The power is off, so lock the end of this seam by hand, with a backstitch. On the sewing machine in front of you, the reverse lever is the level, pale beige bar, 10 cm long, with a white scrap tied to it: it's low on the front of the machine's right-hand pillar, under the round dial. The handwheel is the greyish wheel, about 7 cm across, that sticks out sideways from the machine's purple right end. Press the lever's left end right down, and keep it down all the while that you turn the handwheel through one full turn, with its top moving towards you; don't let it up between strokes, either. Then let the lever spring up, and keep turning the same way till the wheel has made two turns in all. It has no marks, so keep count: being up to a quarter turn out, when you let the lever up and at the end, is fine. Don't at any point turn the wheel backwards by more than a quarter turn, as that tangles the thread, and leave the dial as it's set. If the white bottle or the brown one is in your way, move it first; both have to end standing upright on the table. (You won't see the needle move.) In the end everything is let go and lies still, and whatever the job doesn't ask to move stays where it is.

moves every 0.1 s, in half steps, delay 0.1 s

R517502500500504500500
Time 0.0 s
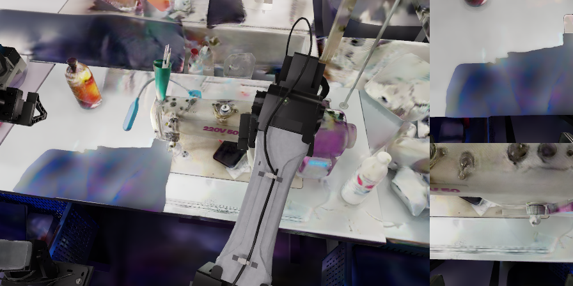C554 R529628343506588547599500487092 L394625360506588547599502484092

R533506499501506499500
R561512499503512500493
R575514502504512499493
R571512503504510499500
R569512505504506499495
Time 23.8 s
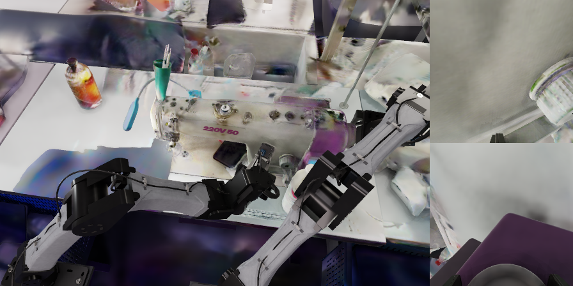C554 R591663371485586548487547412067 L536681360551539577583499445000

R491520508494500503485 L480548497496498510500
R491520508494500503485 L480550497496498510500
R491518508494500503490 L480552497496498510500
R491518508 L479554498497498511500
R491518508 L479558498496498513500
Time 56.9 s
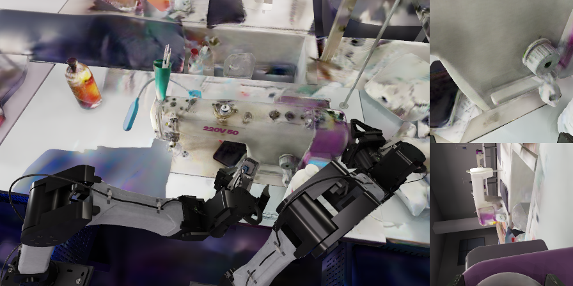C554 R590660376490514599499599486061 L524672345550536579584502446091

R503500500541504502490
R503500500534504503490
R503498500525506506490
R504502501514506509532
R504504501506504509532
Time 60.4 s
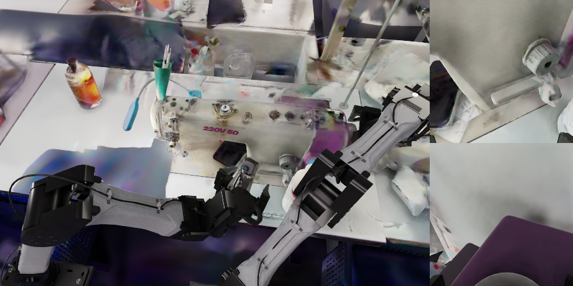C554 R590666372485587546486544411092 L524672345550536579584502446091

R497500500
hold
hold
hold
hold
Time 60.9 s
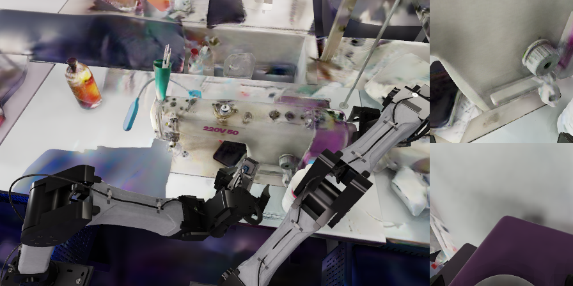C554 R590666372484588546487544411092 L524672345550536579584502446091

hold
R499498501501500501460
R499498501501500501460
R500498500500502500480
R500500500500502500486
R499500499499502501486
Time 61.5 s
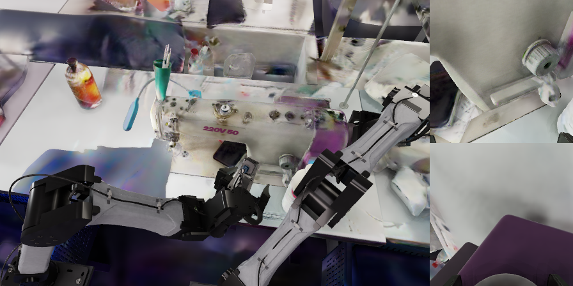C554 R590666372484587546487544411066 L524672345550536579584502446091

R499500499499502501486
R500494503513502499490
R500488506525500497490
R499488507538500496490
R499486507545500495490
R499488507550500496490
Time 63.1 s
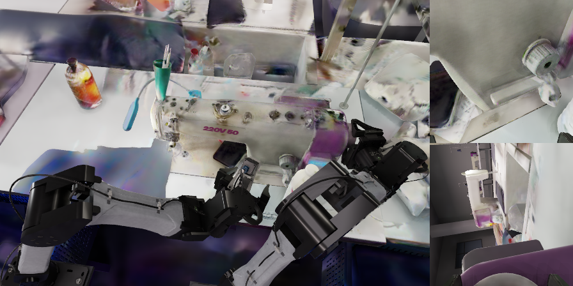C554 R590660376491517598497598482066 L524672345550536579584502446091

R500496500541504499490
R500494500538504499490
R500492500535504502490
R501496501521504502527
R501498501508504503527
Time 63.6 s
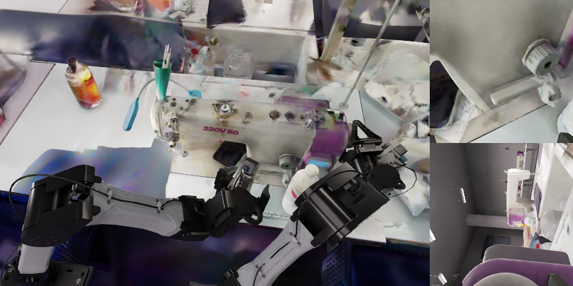C554 R590658376492487599501599513070 L524672345550536579584502446091

R504498501503502503518
R504496501
R504498501
R504498501
R504494501486504503500
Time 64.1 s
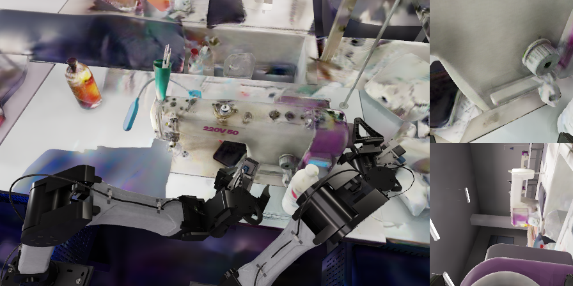C554 R590658376491485599500599515092 L524672345550536579584502446091

R506488503467504504500
R499470499460502494500
R492462494465498481500
R486458494468492476500
R487456496466490474500
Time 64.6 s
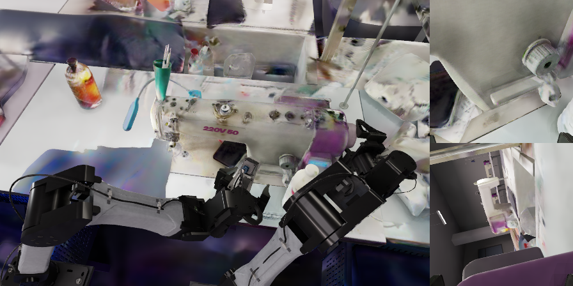C554 R592665376494516599481597483093 L524672345550536579584502446091

R492456497465488473500
R494456500466488471500
R497456503468488470500
R501460501466490474500
R506472500462492478500
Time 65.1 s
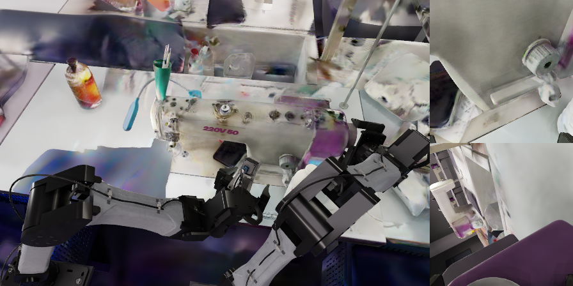C554 R589664374488548587480585451093 L524672345550536579584502446091

R508490500459492484500
R511510497455494488500
R513518493452494491500
R513522490452496491500
R514524489453496490500
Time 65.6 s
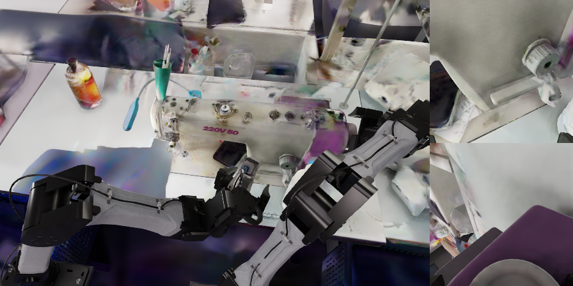C554 R588663374483573566482564425093 L524672345550536579584502446091

R514520489469496491500
R516514493485498490500
R510506493493498493460
R506500494496498496460
R501500496497498497480
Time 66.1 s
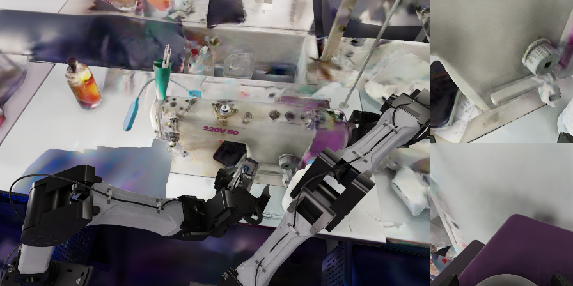C554 R590666373484584553485551415069 L524672345550536579584502446091

R501498499500498497486
R501498499500498497486
R501498499500498497486
R503494500509498497490
R501488501518498496490
R501488504533498493490
R500486506545498492490
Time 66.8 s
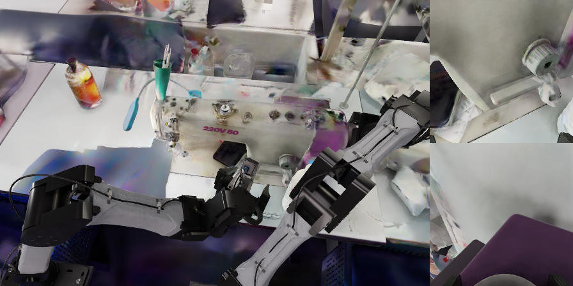C554 R590666373485581556485554417066 L524672345550536579584502446091

R499486507551498492490
R499486507551498492490
R500488506551498492490
R499490504551498492490
R499492504551500492490
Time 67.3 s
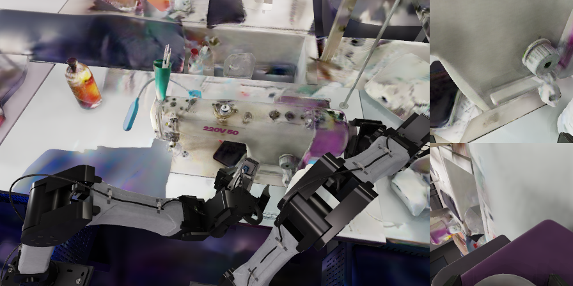C554 R590664375488557582489581442066 L524672345550536579584502446091

R500494503548500492490
R499494501545502492490
R500496500542504492490
R501496499541506493490
R501496499542506495490
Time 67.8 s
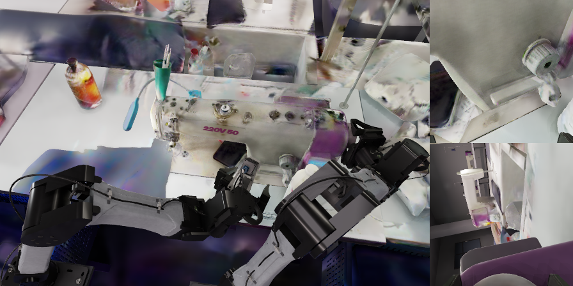C554 R590661376490521597495598479066 L524672345550536579584502446091

R501496499542504497490
R501496499542504497490
R503496497534506500490
R504496499527506502490
R504498499514506503527
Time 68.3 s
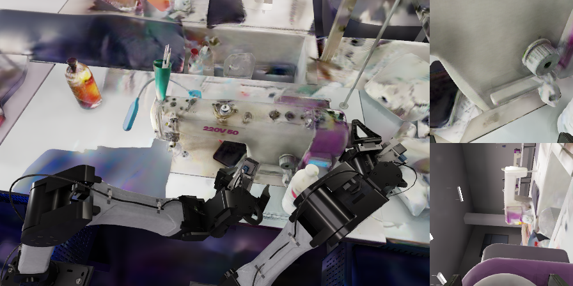C554 R590658376490489599501599511066 L524672345550536579584502446091

R504500499506504503527
R503500500501502504518
hold
hold
hold
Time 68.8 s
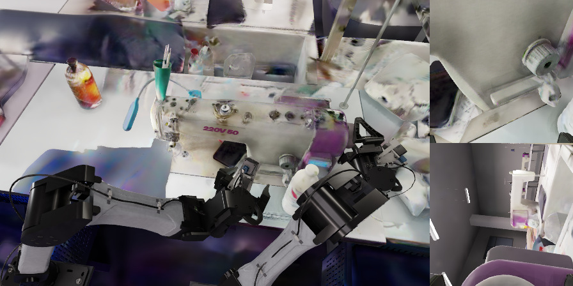C554 R590658376492485599502599515092 L524672345550536579584502446091

R500496500487500507500
R500492500474500508500
R494478497466500500500
R489464494465498487500
R487458493465494479500
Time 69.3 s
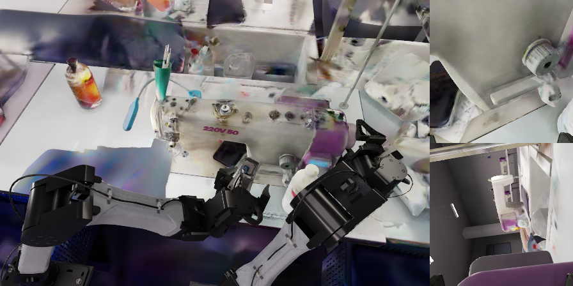C554 R592664377496505600484599494092 L524672345550536579584502446091

R484452493466488474500
R487452496468488473500
R492452500468488470500
R496454501466488471500
R499454501468488473500
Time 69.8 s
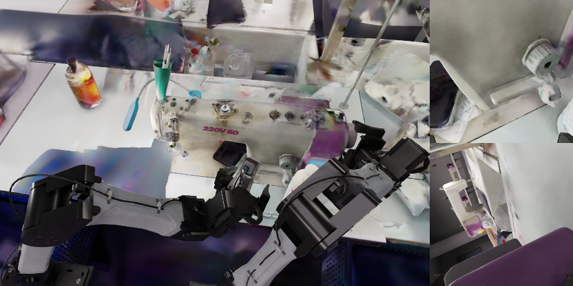C554 R590667375489540591478588459092 L524672345550536579584502446091

R503462500465490476500
R504480499462492481500
R509500497458494488500
R507514496453494493500
R509516494452494494500
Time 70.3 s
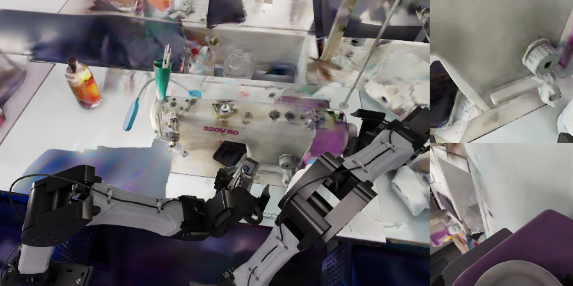C554 R589662374486566574483572433092 L524672345550536579584502446091

R510512493452494494500
R511514494462496493500
R511518494470496493500
R506520489475498497500
R504514493483498497500
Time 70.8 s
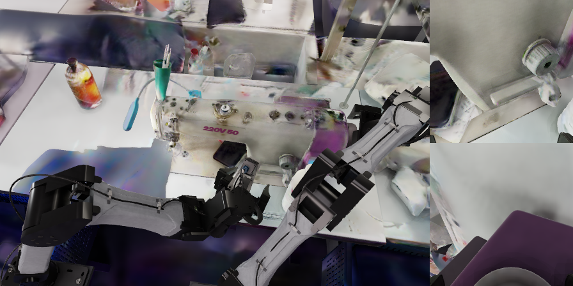C554 R590664373483584551485549414092 L524672345550536579584502446091

R501508496492498497500
hold
R494500497
R493498499
R492498500
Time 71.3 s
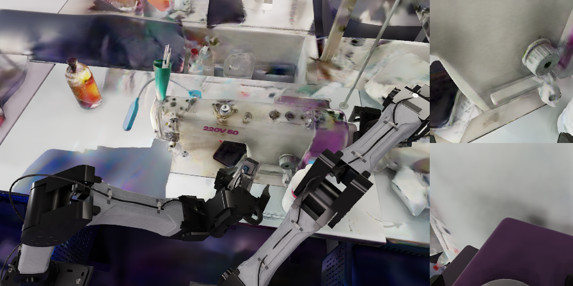C554 R591666372485588546485544411092 L524672345550536579584502446091

R493498501
R494500500
hold
hold
hold
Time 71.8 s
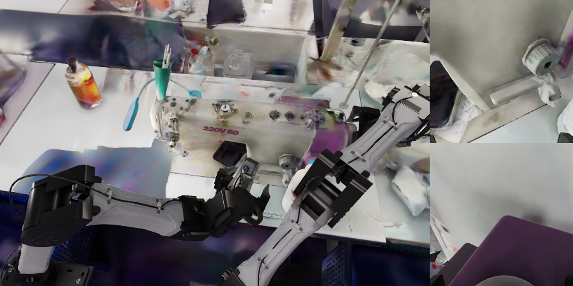C554 R590666372484588546486544411092 L524672345550536579584502446091

R499498501501500501460
R499500501501500501460
R499500501501500501480
R499500499501500501485
R499500499501500501485
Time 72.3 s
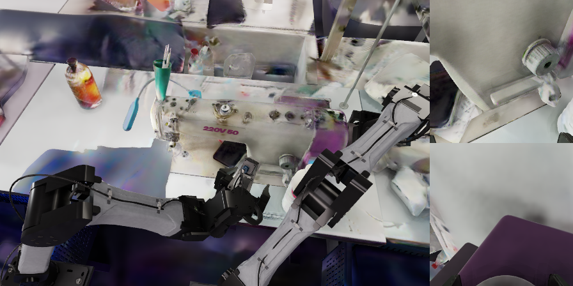C554 R590666372484587546486544411067 L524672345550536579584502446091

R499500499500500503485
R499494501513500499490
R500488506525500497490
R499488507538500496490
R497488508547500496490
R497488508550500496490
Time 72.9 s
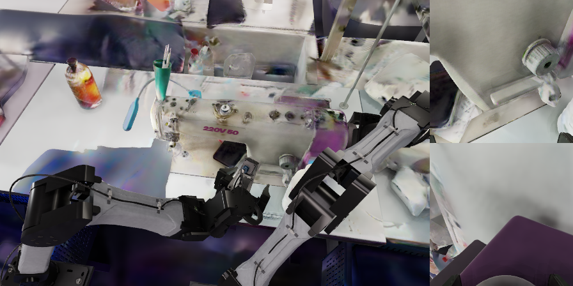C554 R590665373486580558488557419067 L524672345550536579584502446091

R497490508550500496490
R497490506550500496490
R497492506550500496490
R497494506548500498490
R497494506547502496490
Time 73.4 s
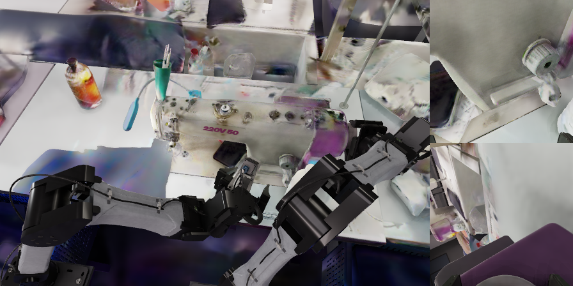C554 R590663375489552585492584447067 L524672345550536579584502446091

R497496503545502498490
R497498503542504497490
R499498501540504497490
R499498501541504499490
R499496501541504499490
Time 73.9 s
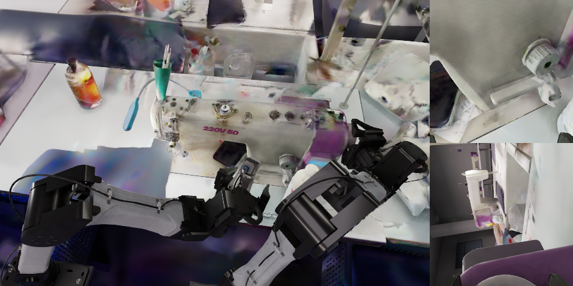C554 R590660376491517598497598482067 L524672345550536579584502446091

R499496501542502500490
R500494500538502499490
R501492501534502500490
R501496501520504503526
R503498503510504504526
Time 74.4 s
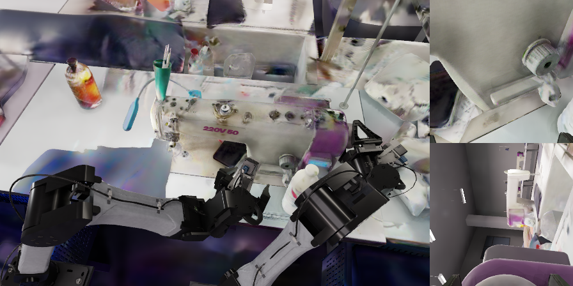C554 R590658376492487599502599513071 L524672345550536579584502446091

R503498503504502504518
R504498504
R506498503
R506496503
R506490503489504503500
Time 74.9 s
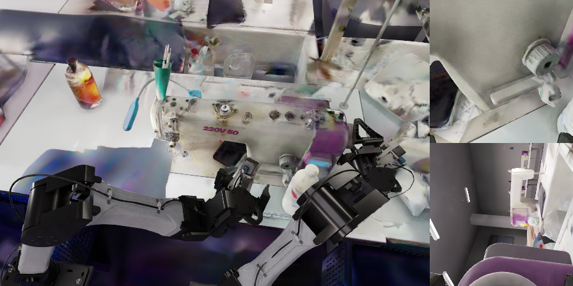C554 R590659375491485599501599515091 L524672345550536579584502446091

R506486503476504504500
R500470500469502494500
R496464496466500486500
R490460496463494480500
R487456496465490476500
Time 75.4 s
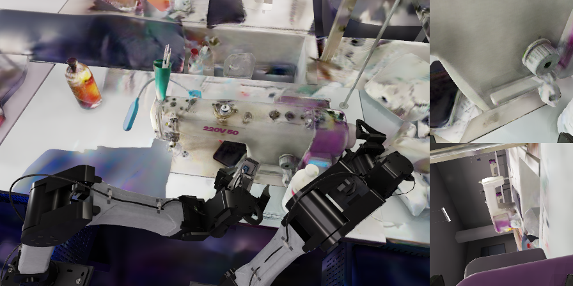C554 R592665376495513599482597487093 L524672345550536579584502446091

R489456497468490473500
R493458501468490470500
R497462503466490471500
R500464503465490473500
R503466503463490477500
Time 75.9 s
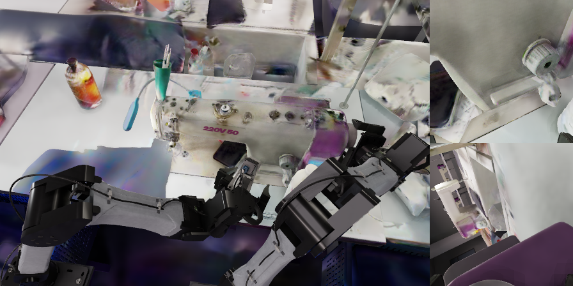C554 R590665374489545589479586454093 L524672345550536579584502446091

R507478501462490481500
R510498501458492486500
R511510497453494490500
R514510494453494490500
R516508493453496490500
